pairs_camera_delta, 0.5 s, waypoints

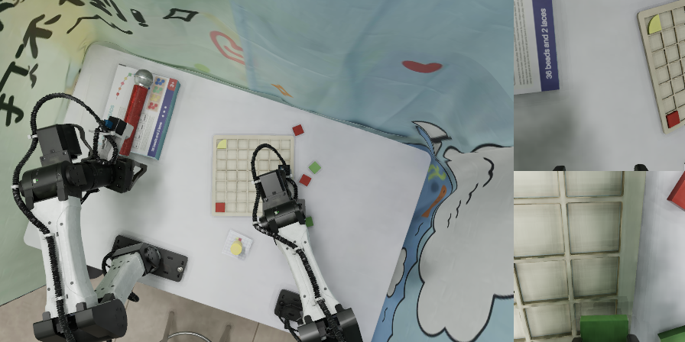R 75 101 997, 13 2 99, 99 -1 -13, 24. L -275 -11 863, 41 -15 90, 89 28 -36, 39. Camera 1034, 0 -4 -100

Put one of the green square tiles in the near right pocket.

R: position x=+0 y=+3 z=+11 rotation rx=-1.0 ry=-0.3 rz=+0.0 grip=-5 | L: position x=+0 y=+0 z=+0 grip=+1
